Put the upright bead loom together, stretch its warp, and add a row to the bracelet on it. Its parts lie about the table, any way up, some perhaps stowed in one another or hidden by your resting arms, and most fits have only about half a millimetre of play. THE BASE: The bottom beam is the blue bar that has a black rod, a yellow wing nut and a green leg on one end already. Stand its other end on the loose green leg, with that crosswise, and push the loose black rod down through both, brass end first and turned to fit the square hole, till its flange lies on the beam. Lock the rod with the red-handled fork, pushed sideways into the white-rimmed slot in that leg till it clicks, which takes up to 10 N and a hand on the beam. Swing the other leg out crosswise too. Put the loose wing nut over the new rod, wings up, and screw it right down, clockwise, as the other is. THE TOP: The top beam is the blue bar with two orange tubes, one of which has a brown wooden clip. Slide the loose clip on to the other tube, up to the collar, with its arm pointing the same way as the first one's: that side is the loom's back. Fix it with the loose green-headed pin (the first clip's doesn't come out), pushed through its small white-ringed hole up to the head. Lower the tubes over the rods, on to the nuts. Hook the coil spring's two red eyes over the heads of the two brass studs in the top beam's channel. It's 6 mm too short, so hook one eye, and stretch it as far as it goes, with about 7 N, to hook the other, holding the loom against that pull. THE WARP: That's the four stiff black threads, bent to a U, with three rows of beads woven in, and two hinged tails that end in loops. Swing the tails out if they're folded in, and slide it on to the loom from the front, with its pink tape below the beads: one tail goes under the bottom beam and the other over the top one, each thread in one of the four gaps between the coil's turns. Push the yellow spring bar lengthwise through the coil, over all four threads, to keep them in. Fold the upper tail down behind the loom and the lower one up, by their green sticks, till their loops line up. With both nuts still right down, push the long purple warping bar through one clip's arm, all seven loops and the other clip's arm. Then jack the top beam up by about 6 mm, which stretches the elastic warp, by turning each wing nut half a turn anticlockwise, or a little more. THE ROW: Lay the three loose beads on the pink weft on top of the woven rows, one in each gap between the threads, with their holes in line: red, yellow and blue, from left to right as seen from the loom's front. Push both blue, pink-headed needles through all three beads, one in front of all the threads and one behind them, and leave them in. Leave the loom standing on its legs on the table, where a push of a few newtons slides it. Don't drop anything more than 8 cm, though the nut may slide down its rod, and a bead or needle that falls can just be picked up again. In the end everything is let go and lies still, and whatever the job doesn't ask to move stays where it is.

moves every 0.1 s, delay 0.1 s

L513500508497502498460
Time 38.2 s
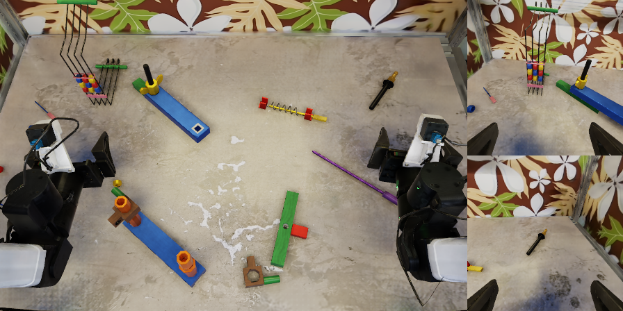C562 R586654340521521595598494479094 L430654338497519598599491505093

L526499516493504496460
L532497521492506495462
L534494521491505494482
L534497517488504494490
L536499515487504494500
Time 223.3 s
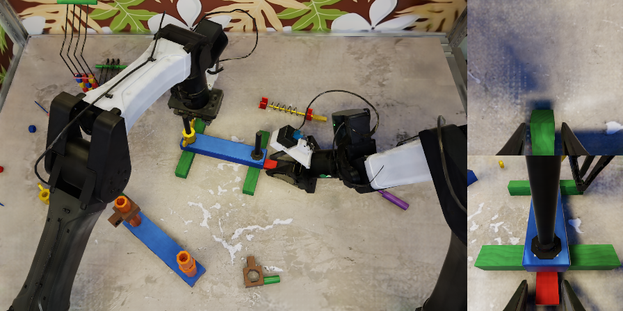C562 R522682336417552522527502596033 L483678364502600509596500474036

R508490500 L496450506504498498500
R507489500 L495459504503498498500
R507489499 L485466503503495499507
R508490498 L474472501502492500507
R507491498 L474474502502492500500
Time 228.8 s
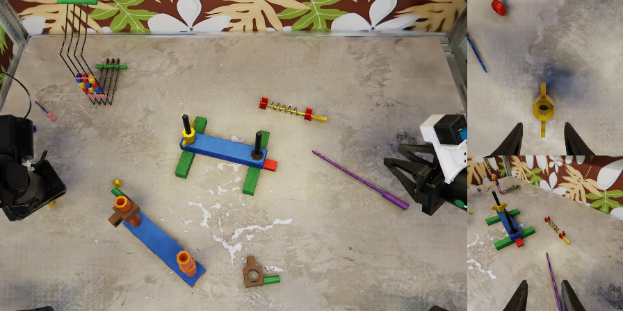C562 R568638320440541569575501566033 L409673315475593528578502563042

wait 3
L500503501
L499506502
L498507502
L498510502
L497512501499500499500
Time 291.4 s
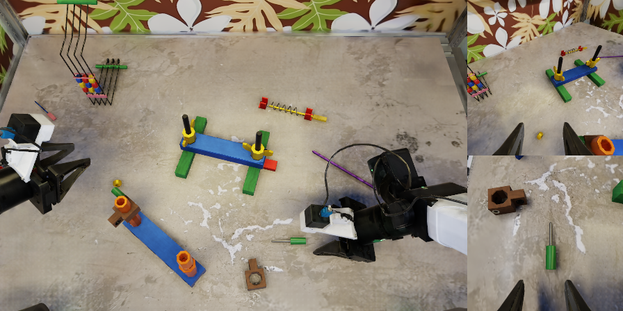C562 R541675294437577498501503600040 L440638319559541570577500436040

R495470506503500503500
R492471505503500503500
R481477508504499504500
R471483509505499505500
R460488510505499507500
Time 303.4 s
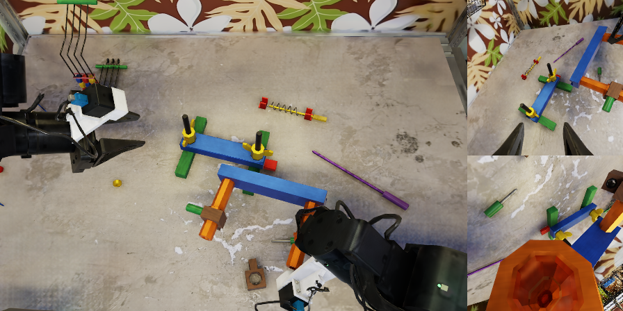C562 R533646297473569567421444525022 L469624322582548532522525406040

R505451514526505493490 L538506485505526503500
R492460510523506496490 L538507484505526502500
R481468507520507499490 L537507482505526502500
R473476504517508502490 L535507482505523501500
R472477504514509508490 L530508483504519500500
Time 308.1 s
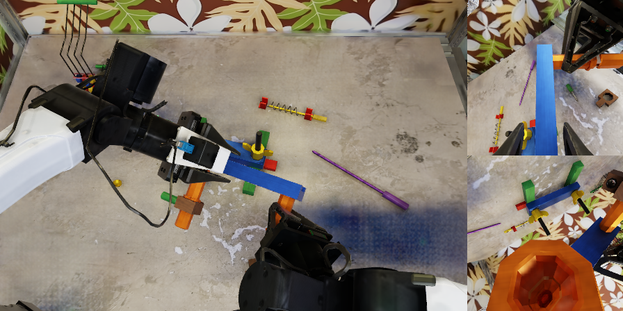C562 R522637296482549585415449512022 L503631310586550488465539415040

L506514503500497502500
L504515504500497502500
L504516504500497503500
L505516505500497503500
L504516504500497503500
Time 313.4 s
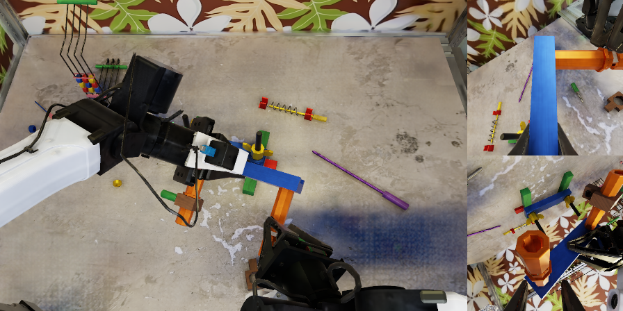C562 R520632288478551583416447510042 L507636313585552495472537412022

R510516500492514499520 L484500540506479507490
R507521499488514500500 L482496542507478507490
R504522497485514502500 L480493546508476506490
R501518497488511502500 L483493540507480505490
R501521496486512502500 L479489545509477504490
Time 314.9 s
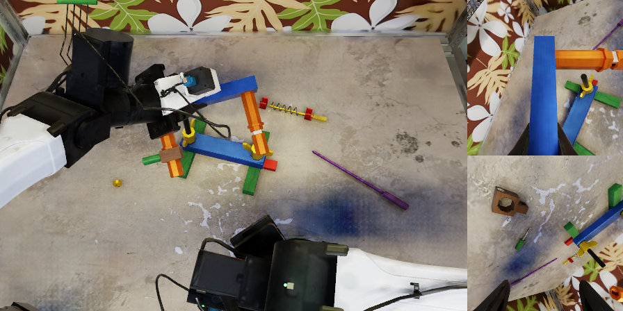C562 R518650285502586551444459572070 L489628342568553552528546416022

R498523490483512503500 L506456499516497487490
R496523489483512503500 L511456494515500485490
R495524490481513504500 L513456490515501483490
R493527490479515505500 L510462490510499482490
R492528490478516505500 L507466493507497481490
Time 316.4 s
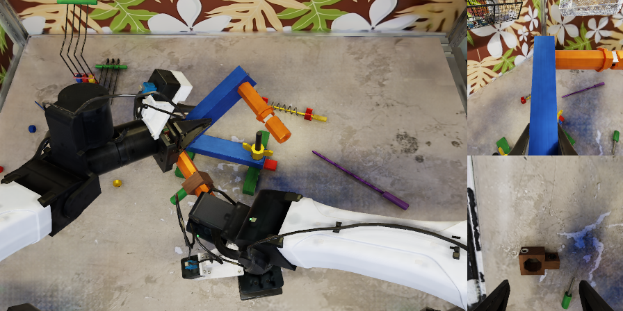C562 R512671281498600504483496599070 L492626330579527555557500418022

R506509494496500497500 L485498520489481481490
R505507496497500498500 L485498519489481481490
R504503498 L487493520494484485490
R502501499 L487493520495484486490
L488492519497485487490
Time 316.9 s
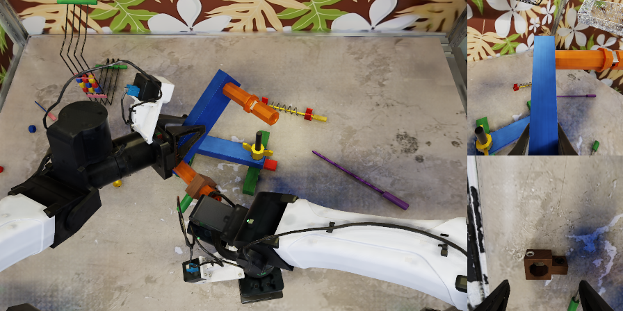C562 R513673279500600500484500599070 L489632330577527558564471429022

L488494518497485487490
L489493518499487490490
L490491518500488491490
L490490518500488491490
L490493517500488490490
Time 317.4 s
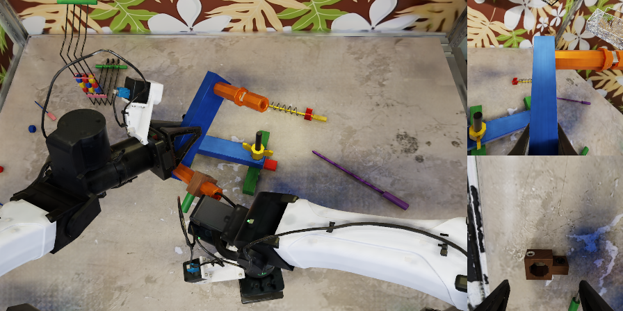C562 R513674279500600500484500599070 L487634330575526561565455439022

L489496516499487490490
L489494516501488493490
L491491517503489495490
L492487518506490497490
L492487519507491498490
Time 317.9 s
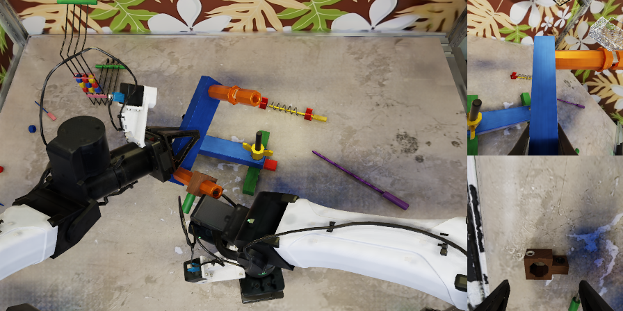C562 R513674279500600500484500599070 L486637329574526562564445446022

L492487519508491499490
L492487519508491499490
L492487517508492499490
L493487514507493499490
L496488510506495499490
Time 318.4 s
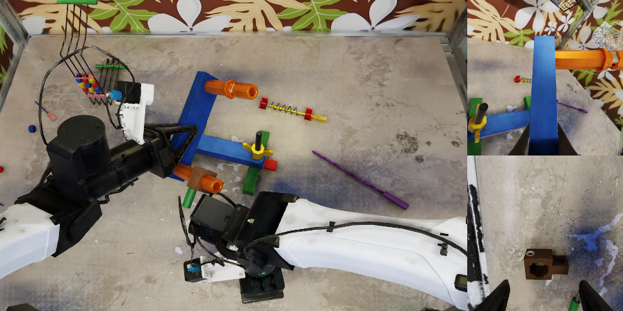C562 R513674279500600500484500599070 L485636332572524565566446448022

L498491506504497499490
L500494504
L501497501
L501498500
L501498500
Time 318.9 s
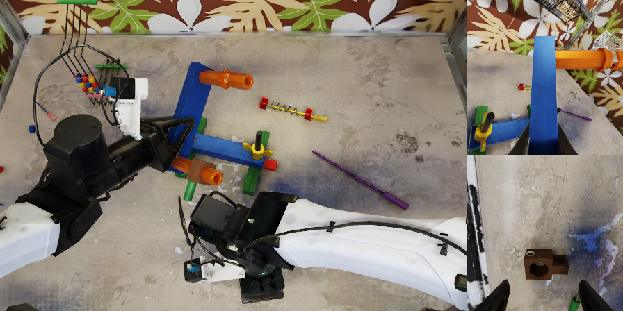C562 R513674279500600500484500599070 L484634334569521569568448448022

L501498500
L501498500
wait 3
L501501499
hold
hold
L501502499
L501502499
L501502499
L501502499
R499503501
R499506500
R499508500
R499510500
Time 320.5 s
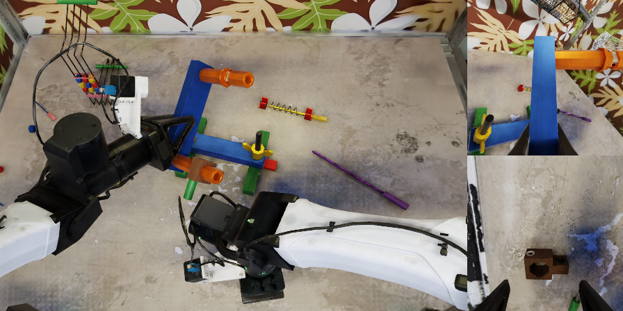C562 R513674279500600500484500599070 L484633334569521569567448448022

R499512501
R498513501
R498515501501500499500
R498516501
R499516500
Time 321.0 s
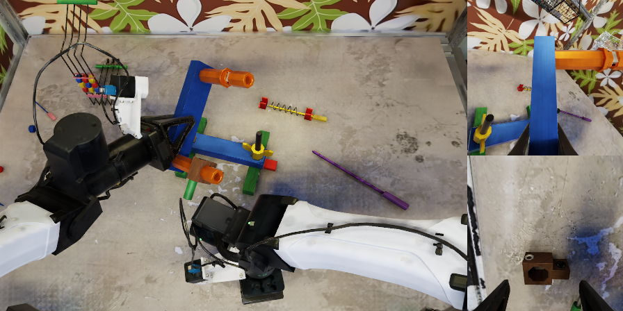C562 R513676279500600500484500599070 L484633334569521569568448448022

R499516500
R499516499
R499516499
R499517499
R499517499
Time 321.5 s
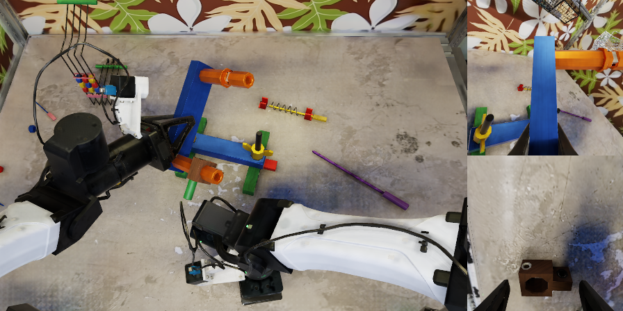C562 R513679279500600500484500599070 L484633334569521569568448448022

R499516499
R499513499
R499510499
R500509499
R500508499
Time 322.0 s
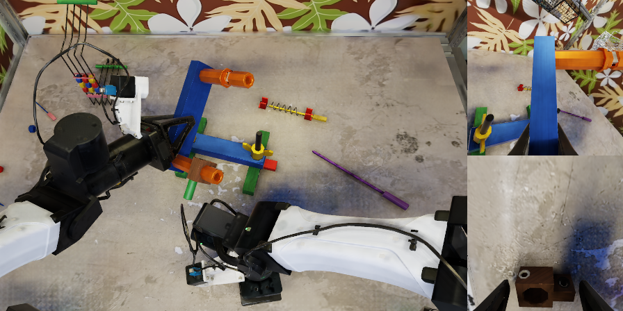C562 R513681279500600500484500599070 L484633334569521569568448448022

R501508499
R500507499
R500504499
R499502499
hold
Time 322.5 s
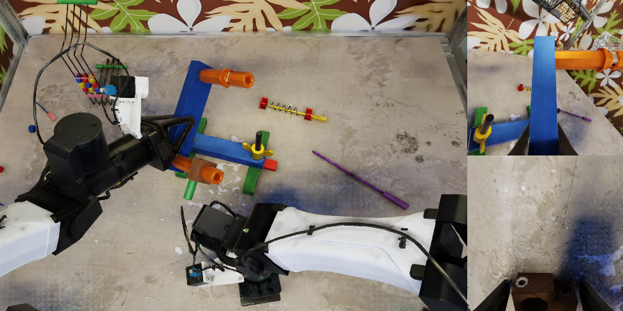C562 R513683279500600500484500599070 L484633334569521569568448448022

hold
hold
hold
R501500500499501499460
R501500500499500499460
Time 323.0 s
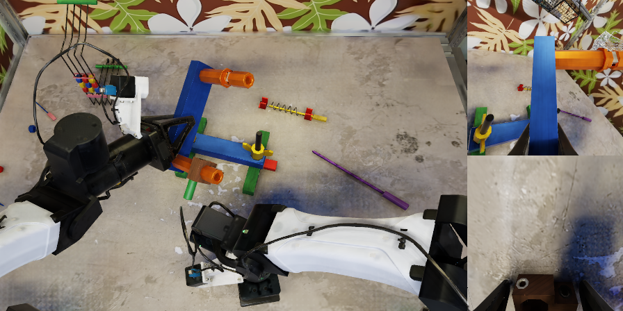C562 R513684279500600500484500599061 L484633334569521569568448448022

R501500500500500500460
R501500500500500499460
R501500500500500499460
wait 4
R504482496499502501490
R507463494499503501490
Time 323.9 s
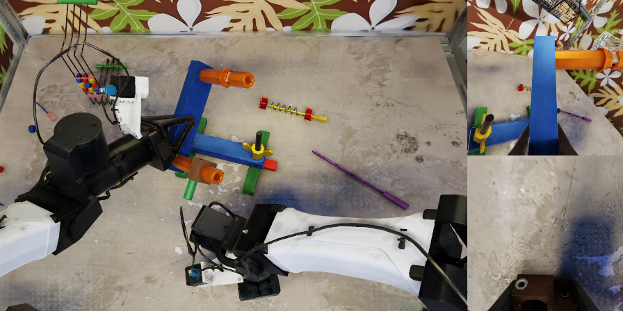C562 R513684279500600501484499599052 L484633334569521569568448448022

R514446488500505503490
R516433485501507506490
R523433479501510508490
R530437475499512507490
R535446473497514507490
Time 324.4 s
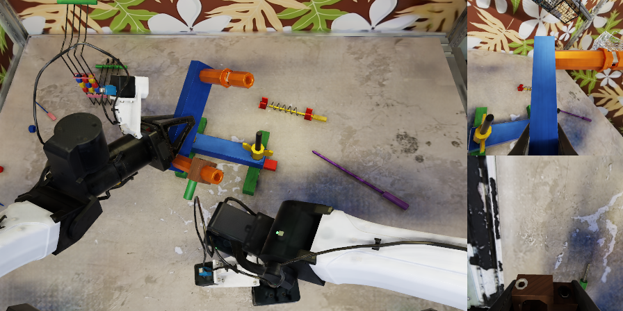C562 R518665275495600503491497600052 L484633334569521569568448448022

R539453472496515507490
R532463478495517507490
R525470484495519508490
R509478495494521509490
R498482504495522511490
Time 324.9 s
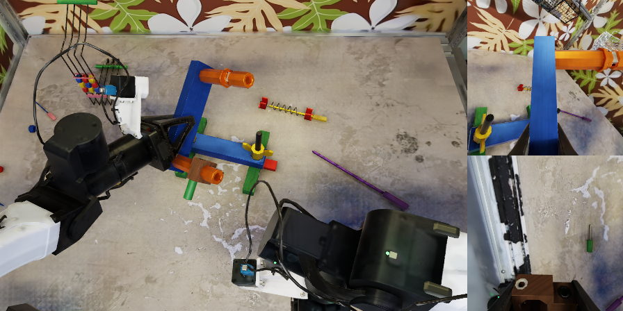C562 R529649268485599504510497599052 L484633334569521569568448448022

R487482513495523513490
R479479519497524516490
R473475524498524519490
R470473527499523520490
R470472530499523521490
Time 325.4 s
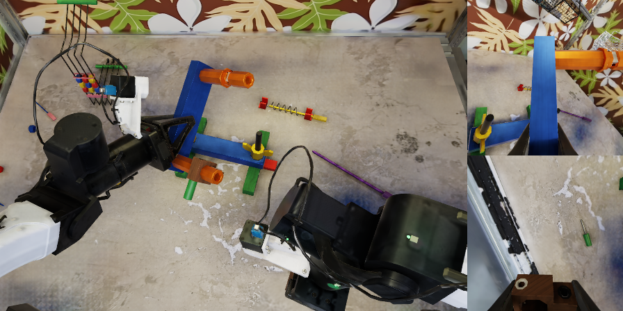C562 R527646273477597505538504592052 L484633334569521569568448448022

R470471531499523521490
R471469533499523522490
R471468534499522522490
R473466536500522522490
R474465537500522523490
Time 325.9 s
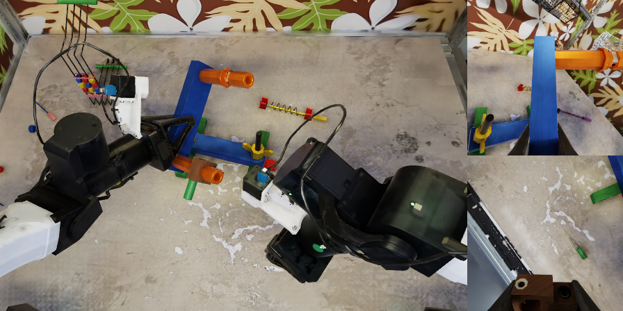C562 R521640284463592511562515577052 L484633334569521569568448448022

R476462539501522523490
R478461540501521524490
R479459541501521524490
R481457542501521524490
R483455543502520524490
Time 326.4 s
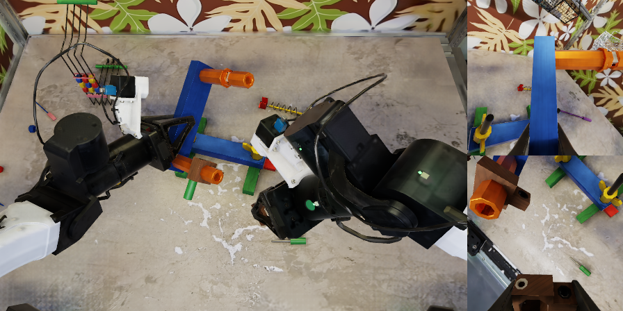C562 R516633297451585521577531555052 L484633334569521569568448448022

R485453544503520525490
R488452545503519525490
R490450545503519526490
R493448546504519526490
R495447546505518526490
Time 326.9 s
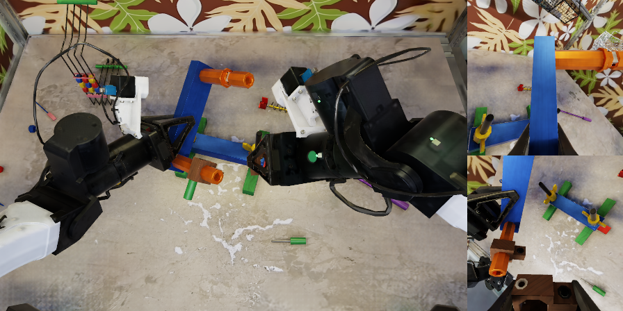C562 R514625312442575534581549532052 L484633334569521569568448448022

R495450542505515524490
R494454537506512521490
R493458531506509518490
R494461524507507515490
R494464522507505514490
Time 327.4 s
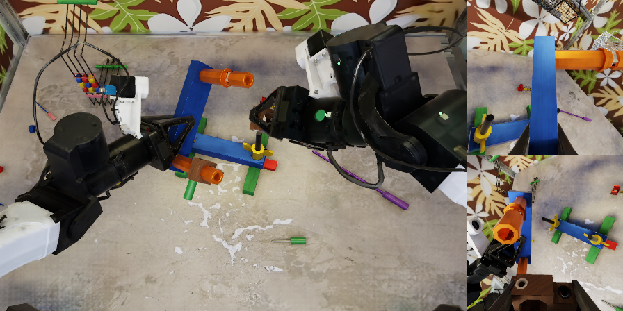C562 R514617324438565544576563515052 L484633334569521569568448448022

R494467520508504512490
R493469520508503511490
R493469519508503510490
R494468519509503510490
R494468519509503510490
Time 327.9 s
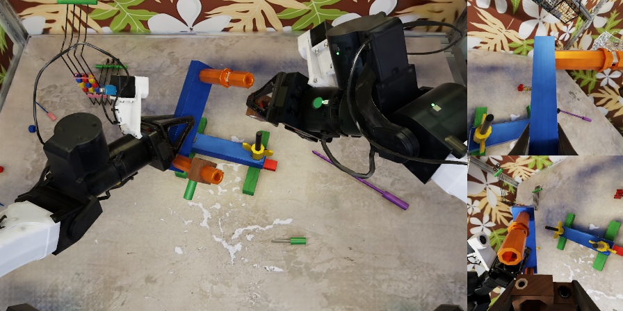C562 R513616328436561547573568510052 L484633334569521569568448448022

R495468518509503510490
R496470515509502509490
R497470513509501508490
R498470511509500507490
R498471510509500506490
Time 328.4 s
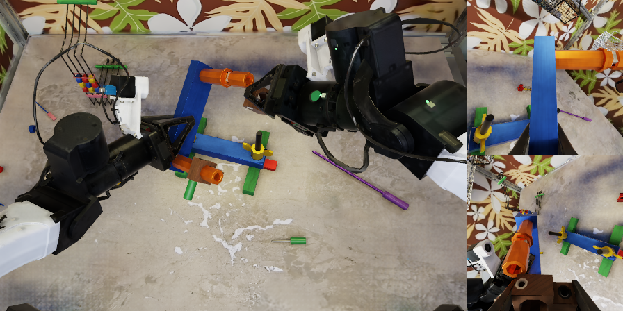C562 R512615331436559549571570508052 L484633334569521569568448448022

R497472509509500506490
R497472509509500506490
R498475508508500505490
R499482505506500504490
R500490501503499502490
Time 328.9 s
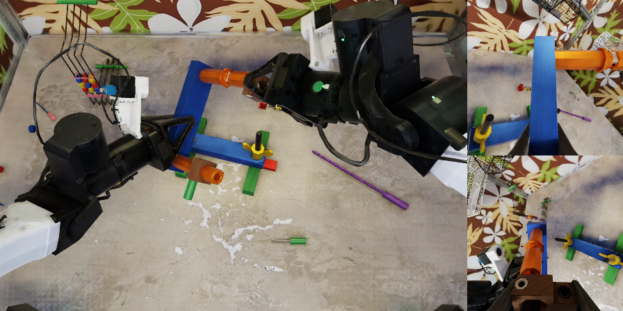C562 R512610333434554552568573512052 L484633334569521569568447448022

R500496499
R501498498
R501498498
R501498498
R501498499
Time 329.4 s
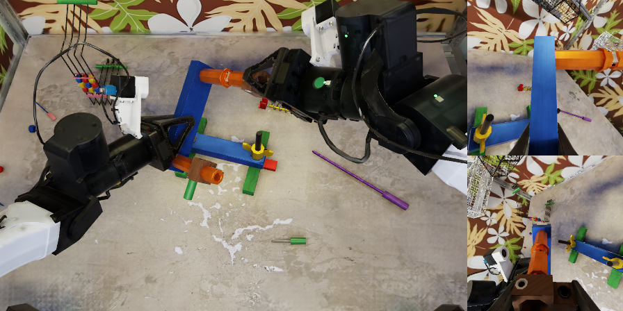C562 R511609333432552552566574513052 L484633334569521569568447448022

R501498499
hold
R501500498
R501501498
R501502499
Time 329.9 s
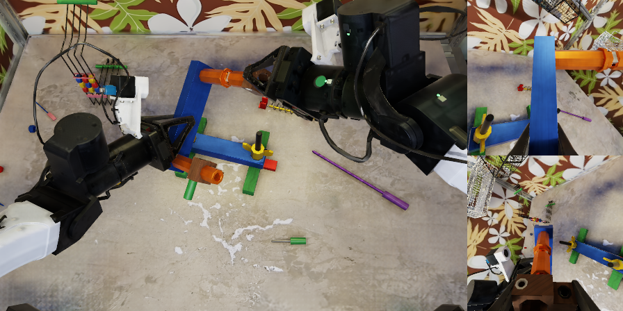C562 R512607333432551553566574514052 L484633334569521569568447448022

R501503499
R500503499
R500503500
R500502500
hold
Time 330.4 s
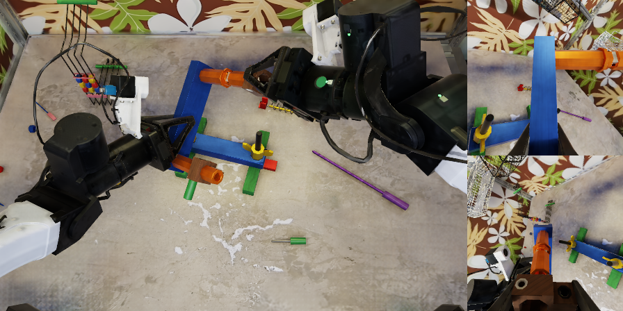C562 R512608333432551553567573514052 L484633334569521569568447448022

hold
R498502501
R497503502
R497504503500500499490
R496505505
R496506506501500498490
R495507508
R495507508
R496506507
R496503506
R496502506
R496502506
R496502506
R496502505
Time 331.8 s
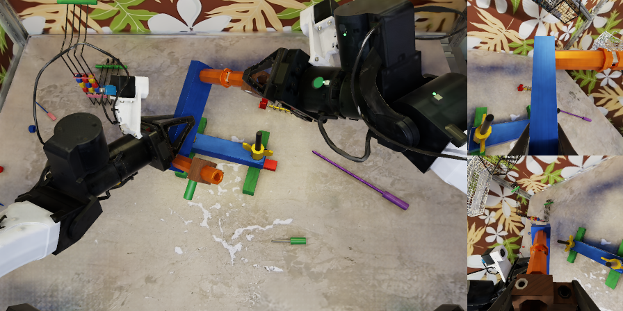C562 R511609334433553552567572514052 L484633334569521569568447448022

R497500503
R498499502
R499498501
hold
hold
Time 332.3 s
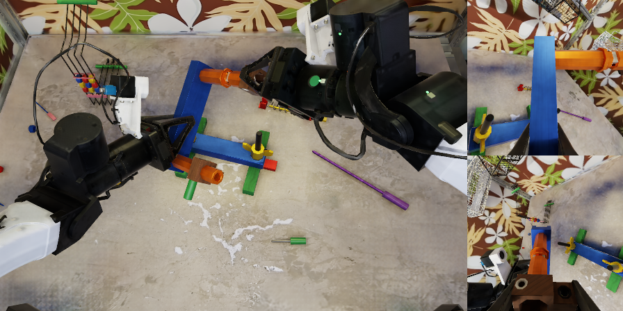C562 R510609335433552553567572515052 L484633334569521569568447448022

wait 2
R498503501
R496504502
R496505503
R495504504
R494504504
R495504504
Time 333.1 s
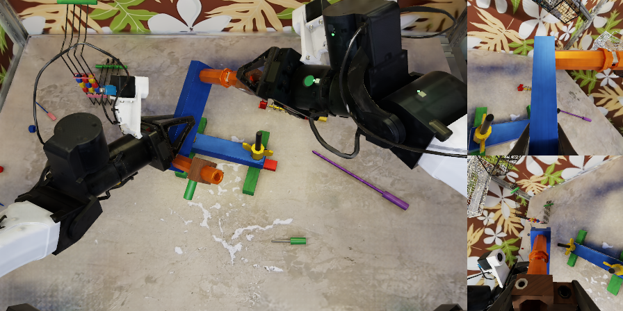C562 R509611336433552553568572515052 L484633334569521569568447448022

R495504504
R495504504
R495503503
R495504504
R495504504
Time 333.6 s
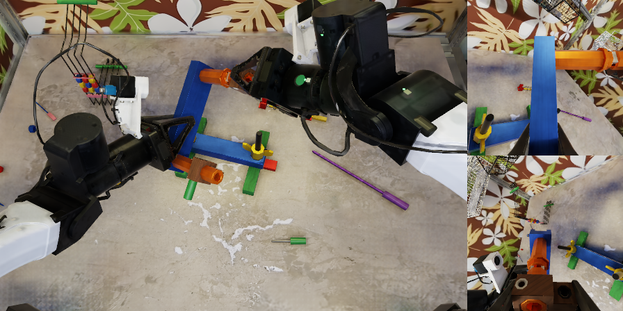C562 R507612338433552553568572516052 L484633334569521569568447448022

R495504504
R495504504
R494504504
R495503503
R495504504
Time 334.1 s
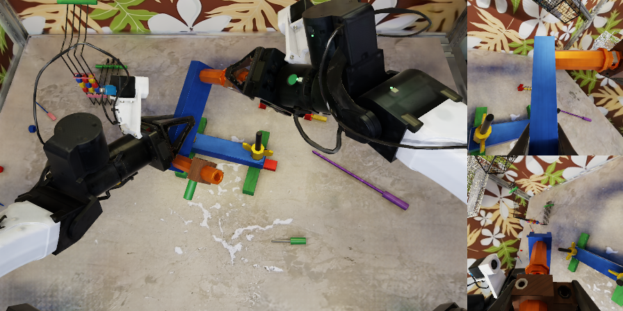C562 R505614339433552553568571516052 L484634334569521569568447448022

R495504504
R495504504
R494504504
R494504504
R495504503
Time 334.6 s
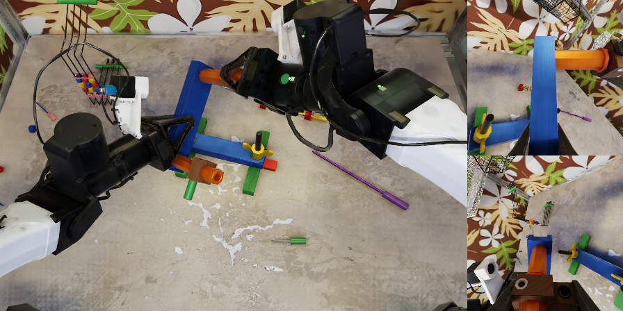C562 R503616341433552553568571516052 L484634334569521569568447448022

R497502502
R498502501
R498502500
R498502500
R498501500
R498502500
R498501500
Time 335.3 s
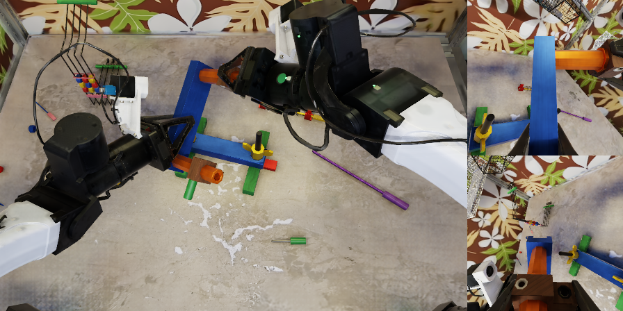C562 R502616341433552553568571516052 L484634334569521569568447449022

hold
hold
hold
hold
R500501499500499501514
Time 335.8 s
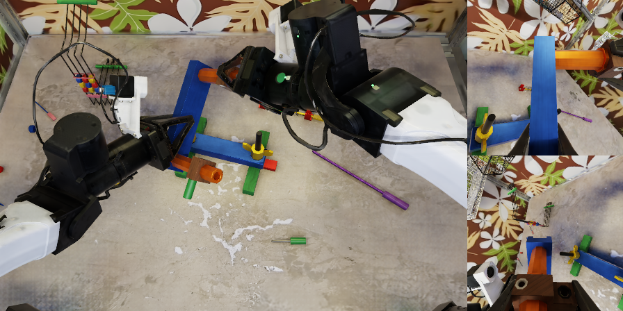C562 R502616342433552553568572515052 L484634335569521570568447449022

R500501499500499501513
R500501500500500500512
R501503499
R502503499
R502502499
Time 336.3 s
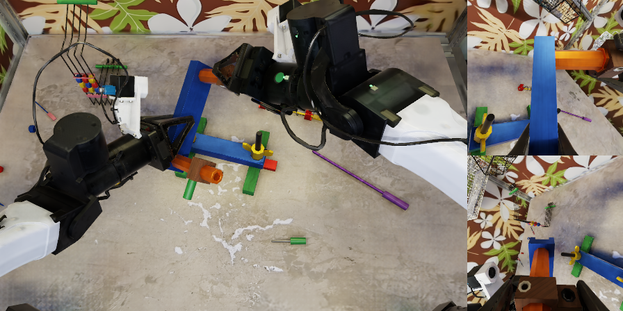C562 R501616342433551553567572515064 L484634334569521569568447449022

R503503500
R503503500
R502503499
R502503500
R502502499
R502501500
R502501500
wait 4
R511492491
R521485483
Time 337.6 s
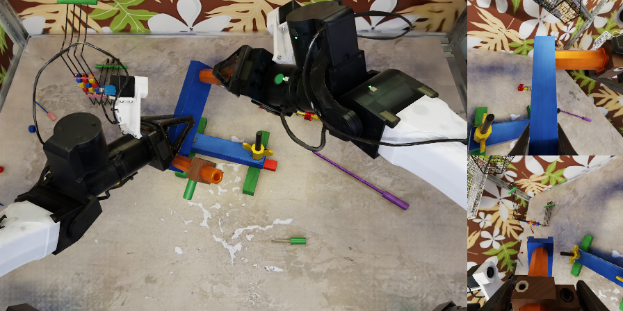C562 R501617341433552553568572515064 L484634334569521569567447448022

R526479479
R533479480502499501467 L499503494501505501490
R537489481502498500467 L499507488500510501490
R536501484500498499482 L500510484500513501490
R541509485499498495500 L498513480499515501490
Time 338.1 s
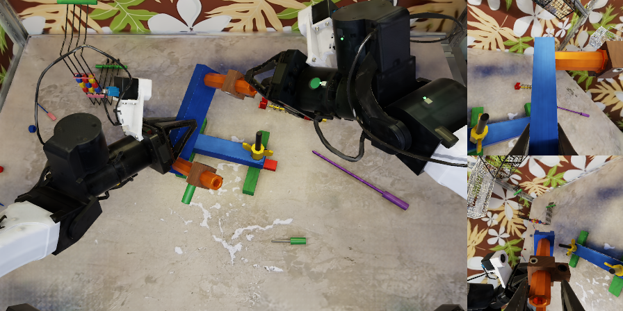C562 R512610335432550554566574515032 L485634332573521565565449444022

R541511485500497494500 L498514477499517501490
R529507482501495495500 L501513477499516501490
R522508480503491493500 L503514473499519502490
R519512481505488490500 L503516469498522502490
R515520482505485485500 L502520466498524503490
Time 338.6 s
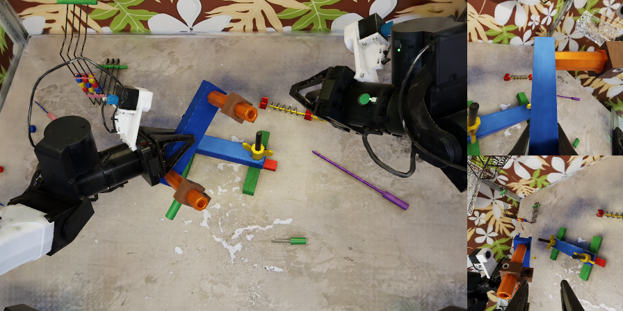C562 R528615331436555554571569515032 L485637327583521552555450433022

R513523483506483482500 L501526462495526503490
R508524483507481480500 L502531459493527504490
R507525483507480479500 L501533457492528504490
R507526483507479479500 L501532456491528504490
R509526485507479479500 L500528456492528504490
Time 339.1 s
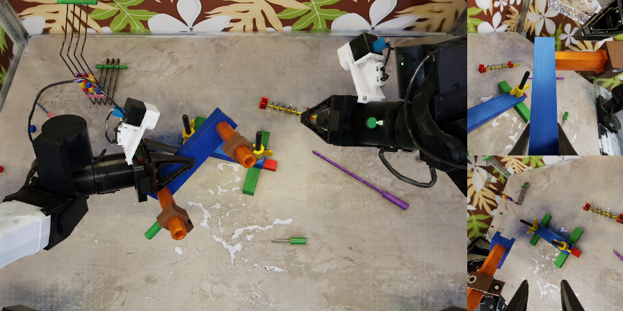C562 R532623326440565547580551532032 L486642318593523529537455418022

R511527485506479478500 L500519466492521502490
R511528485505478478500 L499510475492514500490
R512529484504478478500 L498506481491509499490
R512530483503477479500 L498505485490507499490
R513529482503477480500 L498504487490505498490
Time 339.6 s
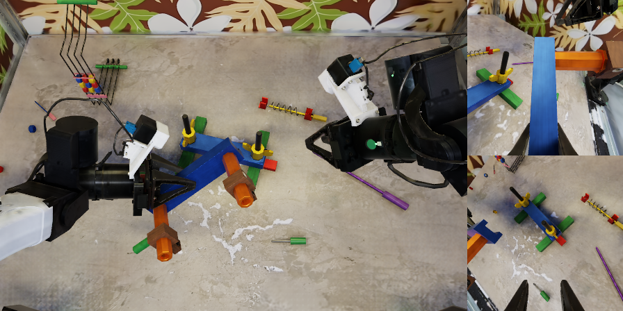C562 R536632321446575538578528555032 L486646311595527513524458413022

R513527481502476480500 L498504488490505498490
R513526481502475481500 L498505488490504498490
R513525480501475482500 L499505489491503499490
R514525479500474483500 L499504492493502500490
R514524478499474483500 L499503494495501500490
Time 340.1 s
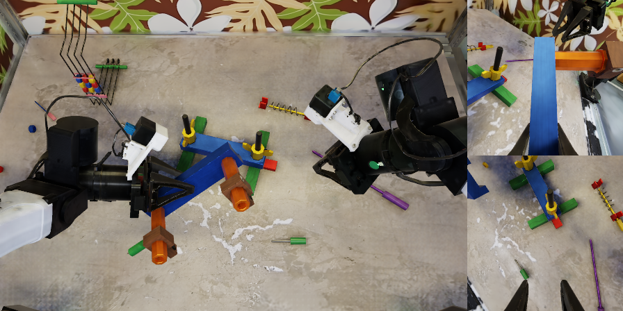C562 R540640315454584528564509576032 L486647309596526509520453414022

R514523477498473484500 L499502497497500500490
R515522476498473485500
R515521474497472486500
R515520473496472486500
R513520473496472487500
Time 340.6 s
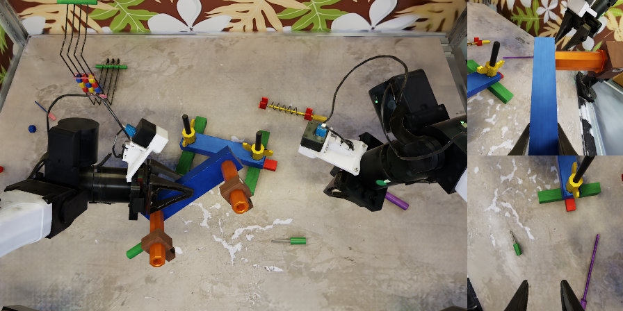C562 R544647309463591517538499592032 L486647308596526507520450416022

R512520473495473488500
R506525473494475489500
R499528474494478491500
R489535475495483493500
R484535480496488496500
